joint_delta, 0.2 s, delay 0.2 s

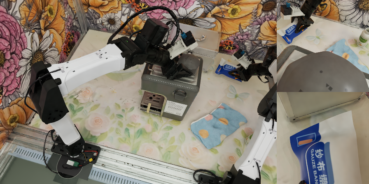R joints -13 143 123 -50 -38 -69, 562 -327 64, 42 54 -73, 86 -50 13, 39. L joints -38 94 87 -26 29 13, 319 -53 289, 28 -84 -47, -94 -34 5, 74. Camera -130 11 771, 52 12 -84, 25 -97 1

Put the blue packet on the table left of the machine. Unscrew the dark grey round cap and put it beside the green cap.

R501350303505493478493 L437460460562288392493
